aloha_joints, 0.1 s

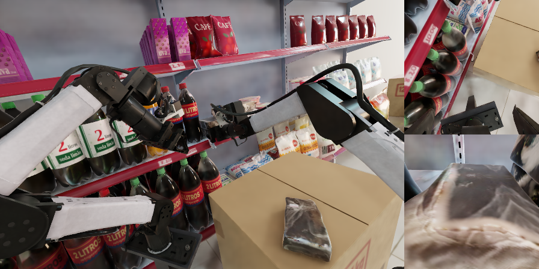R joints 51 136 111 9 2 0, 439 235 589, 63 72 -28, 76 -65 1, 88. L joints -16 36 66 -85 1 2, 121 263 659, 55 -18 -82, -31 -95 0, 92. Camera -252 -8 827, 87 40 -30, 36 -92 -18
[-0.280, 0.628, 1.156, -1.492, 0.021, 0.030, 1.00, 0.895, 2.376, 1.929, 0.156, 0.039, -0.001, 0.96]

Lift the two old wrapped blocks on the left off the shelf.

[-0.280, 0.628, 1.156, -1.492, 0.021, 0.030, 1.00, 0.895, 2.374, 1.919, 0.160, 0.039, 0.000, 0.92]
